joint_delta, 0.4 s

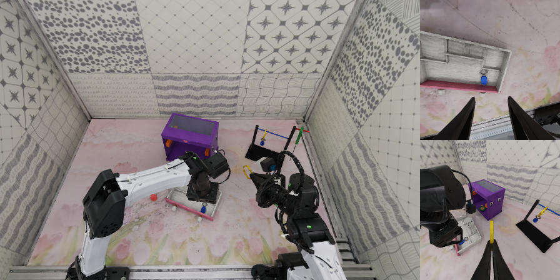R joints 6 35 30 -16 -26 -11, 253 -204 236, 78 53 -34, 56 -83 0, 4. L joints -56 118 98 -62 0 -44, 241 -48 99, 6 -13 -99, -20 -97 11, 54. Camera -117 -56 884, 63 -1 -78, -1 -100 1

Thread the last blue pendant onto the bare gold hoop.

R500500500500500500496 L497531487487494506501
